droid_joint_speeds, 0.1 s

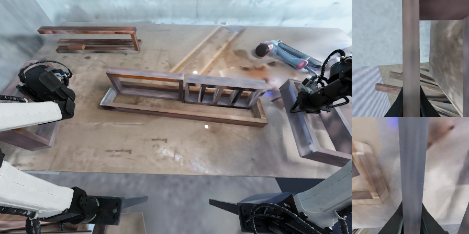R joints -27 121 101 -65 -5 -15, 389 -490 90, 12 3 -99, -20 -98 -6, 19. L joints 18 103 51 47 -61 88, 367 581 217, 19 98 -4, -5 -3 -100, 19. Camera 64 11 570, 50 3 -87, 4 -100 -1

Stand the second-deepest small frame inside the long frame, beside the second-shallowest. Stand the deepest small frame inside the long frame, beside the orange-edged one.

[0.01, 0.00, 0.15, -0.12, 0.01, 0.01, 1.00, -0.03, -0.03, 0.14, -0.29, -0.03, -0.04, 1.00]
